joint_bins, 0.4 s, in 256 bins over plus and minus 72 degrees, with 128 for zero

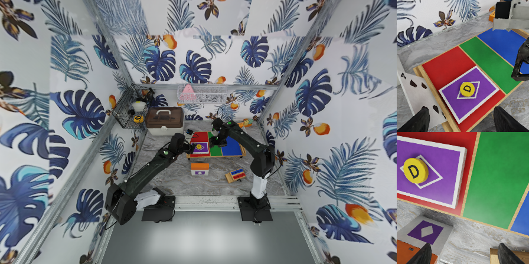R joints 32 111 105 -74 -9 20, 331 -61 174, 5 23 -97, 23 -95 -22, 70. L joints -32 67 53 -19 1 0, 317 106 244, 71 -45 -54, -53 -85 1, 69. Camera -122 62 899, 63 0 -78, 0 -100 1

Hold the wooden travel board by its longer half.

115 96 80 138 123 184 219 101 140 120 153 130 127 206
